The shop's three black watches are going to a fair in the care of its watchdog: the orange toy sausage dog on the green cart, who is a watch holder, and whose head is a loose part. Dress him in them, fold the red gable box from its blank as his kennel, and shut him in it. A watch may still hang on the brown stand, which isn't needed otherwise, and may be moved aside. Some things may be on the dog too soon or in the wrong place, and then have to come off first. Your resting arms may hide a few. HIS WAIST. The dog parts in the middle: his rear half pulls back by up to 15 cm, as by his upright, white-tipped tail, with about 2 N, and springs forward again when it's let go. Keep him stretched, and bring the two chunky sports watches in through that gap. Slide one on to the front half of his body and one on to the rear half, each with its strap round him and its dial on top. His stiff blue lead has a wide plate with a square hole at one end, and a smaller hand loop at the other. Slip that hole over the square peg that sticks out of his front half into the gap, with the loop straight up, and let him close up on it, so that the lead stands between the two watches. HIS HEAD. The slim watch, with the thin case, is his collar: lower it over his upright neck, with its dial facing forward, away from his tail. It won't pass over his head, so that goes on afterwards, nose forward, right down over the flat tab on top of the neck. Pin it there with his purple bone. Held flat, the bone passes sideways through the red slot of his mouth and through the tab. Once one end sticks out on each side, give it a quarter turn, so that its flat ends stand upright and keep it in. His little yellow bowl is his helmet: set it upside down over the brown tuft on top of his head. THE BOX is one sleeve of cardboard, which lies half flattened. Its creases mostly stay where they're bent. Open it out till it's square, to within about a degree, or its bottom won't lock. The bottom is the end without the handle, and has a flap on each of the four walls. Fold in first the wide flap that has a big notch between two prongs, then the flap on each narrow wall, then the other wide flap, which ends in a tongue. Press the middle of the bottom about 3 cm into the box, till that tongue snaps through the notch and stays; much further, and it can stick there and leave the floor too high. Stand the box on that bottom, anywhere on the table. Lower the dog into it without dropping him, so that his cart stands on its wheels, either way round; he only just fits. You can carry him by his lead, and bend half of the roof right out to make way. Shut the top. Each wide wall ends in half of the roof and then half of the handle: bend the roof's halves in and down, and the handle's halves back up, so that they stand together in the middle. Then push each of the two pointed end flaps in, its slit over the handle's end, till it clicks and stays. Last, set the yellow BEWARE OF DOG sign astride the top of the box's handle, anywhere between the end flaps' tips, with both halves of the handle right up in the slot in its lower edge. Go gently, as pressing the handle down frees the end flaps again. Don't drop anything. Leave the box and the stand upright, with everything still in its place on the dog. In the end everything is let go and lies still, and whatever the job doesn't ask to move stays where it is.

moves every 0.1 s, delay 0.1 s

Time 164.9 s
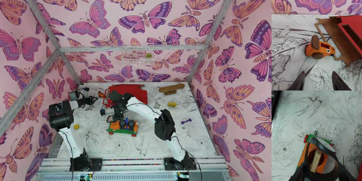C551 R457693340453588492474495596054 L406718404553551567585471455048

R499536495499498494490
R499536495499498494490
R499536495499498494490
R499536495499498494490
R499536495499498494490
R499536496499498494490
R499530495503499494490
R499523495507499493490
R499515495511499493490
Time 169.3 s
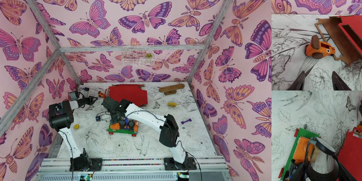C551 R457685338461589525471463588054 L406718404553551567585471455048

R500498500
hold
hold
hold
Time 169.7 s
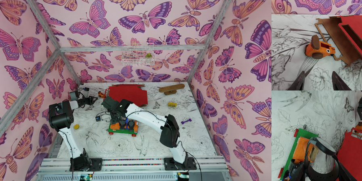C551 R457684338461589525471462588054 L406718404553551567585471455048

hold
R500502500500501498490
R501503500501502492490
R502504499502504486490
R502506499502504485490
R505517499499504486490
R511525499497504487490
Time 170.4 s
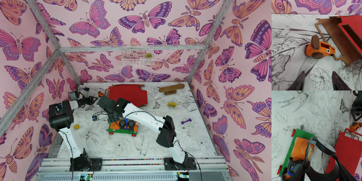C551 R454680337466589530469459586054 L406718404553551567585471455048

R510523502497504490490
R506518502497503493490
R503515502498503495490
R501515502497503496490
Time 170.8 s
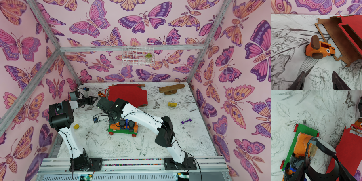C551 R457682337471591530468462587054 L406718404553551567585471455048

R501515503498503496490
R500515502497503496490
R500515502498503496490
R500515502497502496490
R500515502497502496490
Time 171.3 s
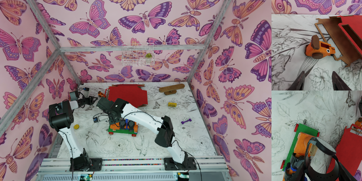C551 R457682337471591530469462587054 L406718404553551567585471455048

R500515502497502496490
R500515502498502496490
R500515502498502496490
R500515502498502496490
R500516502497502497490
R500515502497502497490
R500515502497502496490
R500515503498502496490
R500515503498502496490
R500515503498502496490
R500515503498502496490
R500515502498502497490
R500516502498502497490
R500516502497502497490
R500515502498502497490
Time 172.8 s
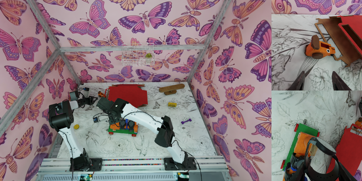C551 R457682337472591530468462587054 L406718404553551567585471455048

R500514503498502497490
R500514503498502497490
R500514503498502497490
R500515503498502496490
R500515503499502496490
R500515503499502496490
R500515503498502497490
R500515502498502497490
R499515502498502497490
R500515502498502497490
R500515502498502497490
R500515502498502497490
R500515502498502497490
R500515502498502497490
R500514502498502497490
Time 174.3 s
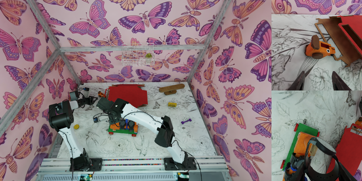C551 R457682337472591530469462587054 L406718404553551567585471455048

R500513502498502497490
R500509502
R501504501
R501502501
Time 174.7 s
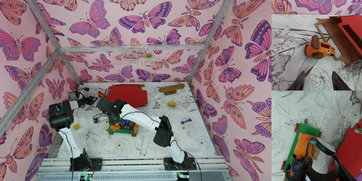C551 R457685337474592529469464588054 L406718404553551567585471455048

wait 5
R501505501497500499490
R501510501494500499490
R501514501490500500490
R501517500486500501490
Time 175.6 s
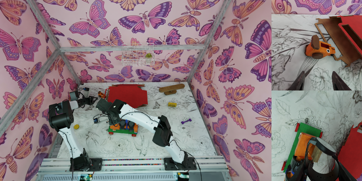C551 R457688338476594526469467589054 L406718404553551567585471455048

R500517499484499502490
R498517497482499503490
R497517494480498504490
R497517495479498504490
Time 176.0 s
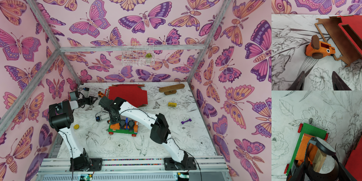C551 R457695339475596512471481594054 L406718404553551567585471455048

R498512495484498503490
R498509494487497503490
R498507493491497503490
R497505493492496503490
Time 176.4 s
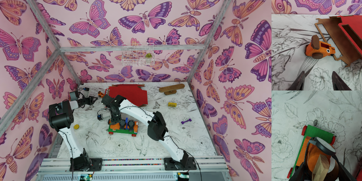C551 R457699339474597499472493596054 L406718404553551567585471455048

R498505494494497502490
R498508495495497502490
R499509496496497501490
R499510496497497502490
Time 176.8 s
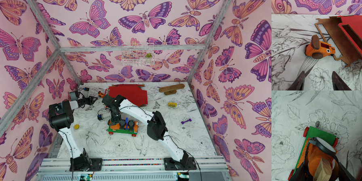C551 R457701339474596497472496596054 L406718404553551567585471455048

R499509497497497501490
R499506497497497502490
R499501497498497502490
R499501497498497502490
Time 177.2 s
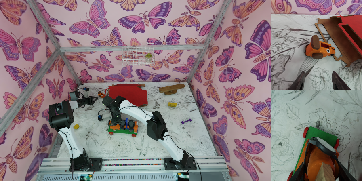C551 R457703339473596496472496596054 L406718404553551567585471455048

R500501496498497501490
R500501496497497501490
R500501496497497501490
R500501496498497501490
R500501496498497501490
R500501496497498501490
R500501496497498501490
R500501496497498501490
R500501496498498501490
R500501496497498501490
R500501496498498501490
R500500497498498501490
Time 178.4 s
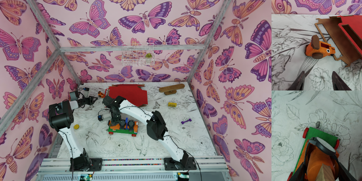C551 R457703339473596496472496596054 L406718404553551567585471455048

R501501497498498501490
R501500497498498501490
R501500497498498501490
R501500497
R501500497
R501500497
R501500497
R501500497
R501500497
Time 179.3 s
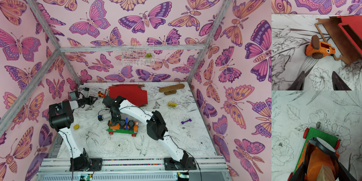C551 R457703338472596494471497596054 L406718404553551567585471455048

R501500497
R501500497
R501500498
R502499498
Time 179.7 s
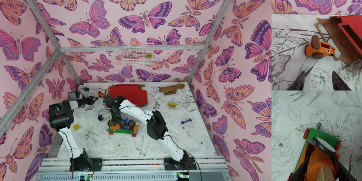C551 R457703339472596493471498596054 L406718404553551567585471455048

R502499499
R502499499500500499516 L500500500500500500494
R502499499500500499516 L500500500500500500494
R502499499500500499514
